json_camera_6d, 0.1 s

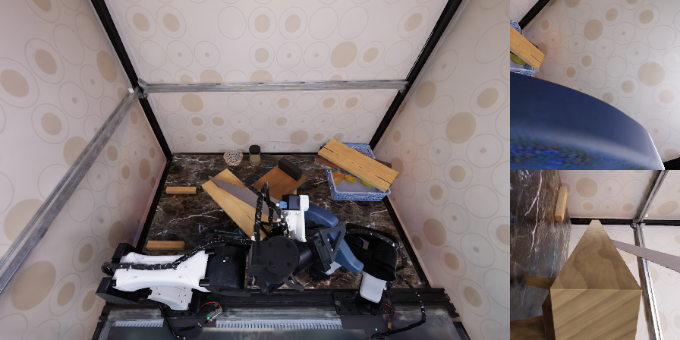R 28 214 804, -78 -48 41, -1 -64 -77, 19. L 171 131 455, 85 -34 40, 37 -14 -92, 28. Camera 891, -1 -65 -76
{"right": {"position": [0.028, 0.214, 0.804], "rotation": [-0.629, 0.601, -0.492, -0.008, -0.639, -0.769], "gripper": 0.019}, "left": {"position": [0.171, 0.131, 0.455], "rotation": [-0.370, -0.929, -0.006, 0.373, -0.143, -0.917], "gripper": 0.028}}

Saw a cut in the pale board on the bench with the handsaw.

{"right": {"position": [0.029, 0.217, 0.807], "rotation": [-0.626, 0.605, -0.491, -0.015, -0.640, -0.768], "gripper": 0.000}, "left": {"position": [0.148, 0.119, 0.479], "rotation": [-0.409, -0.911, 0.043, 0.345, -0.198, -0.917], "gripper": 0.000}}
